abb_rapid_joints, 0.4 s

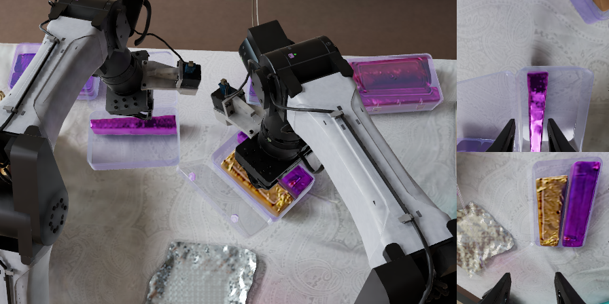R joints 24 110 100 -82 -7 -22, 316 -72 157, -8 10 -99, 71 -70 -12, 46. L joints -9 132 117 -71 9 76, 456 134 83, 4 -17 -98, -100 -8 -2, 36. Camera 61 -27 816, 40 2 -92, 5 -100 0
T_ROB_R: MoveAbsJ [23.5,109.8,99.5,-81.8,-6.7,-22.3], vmax, fine, tool0;
T_ROB_R: g_MoveTo 45.6;
T_ROB_L: MoveAbsJ [-8.8,132.4,117.3,-71.2,9.3,76.1], vmax, fine, tool0;
T_ROB_L: g_MoveTo 36.1;

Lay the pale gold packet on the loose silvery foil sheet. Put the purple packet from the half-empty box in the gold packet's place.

T_ROB_R: MoveAbsJ [23.8,107.7,86.9,-70.7,-1.8,-22.5], vmax, fine, tool0;
T_ROB_R: g_MoveTo 45.2;
T_ROB_L: MoveAbsJ [-8.2,132.8,118.4,-74.0,11.3,76.7], vmax, fine, tool0;
